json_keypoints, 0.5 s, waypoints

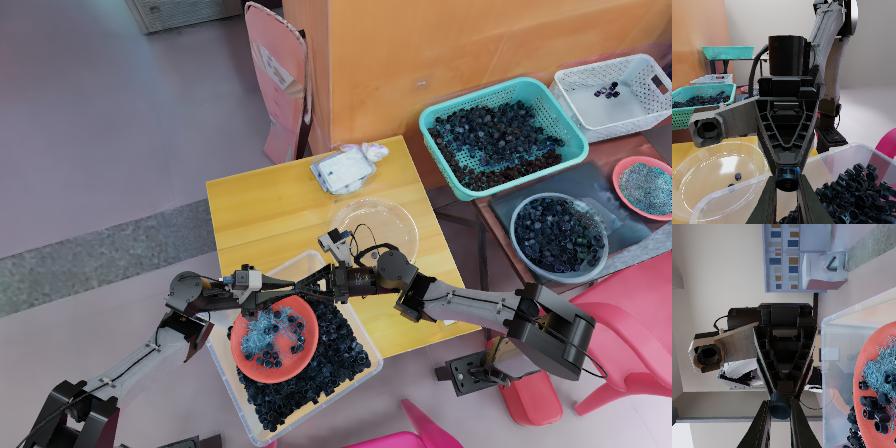R 247 -12 201, 17 98 0, 0 0 -100, 15. L 251 12 199, -16 -99 1, -99 16 1, 16. Camera 51 -28 966, 37 -10 -92, -26 -96 0
{"right": {"points": [226.2, -130.2, 201.8, 247.1, -12.0, 218.9, 247.0, -12.1, 183.5]}, "left": {"points": [270.2, 130.4, 197.1, 233.1, 15.0, 198.8, 268.3, 9.1, 198.5]}}

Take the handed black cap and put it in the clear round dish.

{"right": {"points": [225.7, -134.2, 201.3, 246.0, -15.9, 216.0, 245.9, -15.9, 186.4]}, "left": {"points": [272.0, 136.2, 198.9, 226.3, 22.2, 200.8, 278.2, 13.5, 200.5]}}
